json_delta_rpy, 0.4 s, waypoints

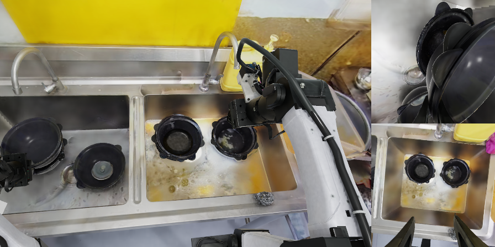R 309 -242 490, 43 6 -90, 10 -99 -1, 55. L 335 395 171, 49 -4 -87, 87 6 49, 10. Camera -17 -1 1000, 51 -16 -84, -11 -99 12

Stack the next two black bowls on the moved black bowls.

{"right": {"position": {"x": -0.2, "y": 111.7, "z": -41.0}, "rotation": {"roll": -1.6, "pitch": 5.8, "yaw": 10.8}, "grip": 0.68}, "left": {"position": {"x": 6.4, "y": 17.0, "z": -59.6}, "rotation": {"roll": 3.4, "pitch": 2.2, "yaw": 2.5}, "grip": 0.00}}
